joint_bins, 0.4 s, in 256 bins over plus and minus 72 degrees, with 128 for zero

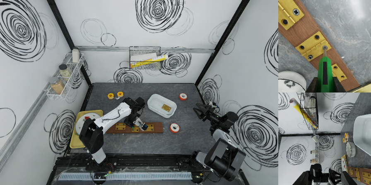R joints -40 70 29 43 -83 92, 298 -327 251, 71 71 0, -1 1 -100, 49. L joints -42 97 83 -76 0 82, 224 105 135, 0 0 -100, -84 55 1, 21. Camera -122 74 900, 64 -2 -77, 0 -100 2

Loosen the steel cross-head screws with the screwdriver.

128 128 128 128 128 128 139 129 126 126 131 128 110 0
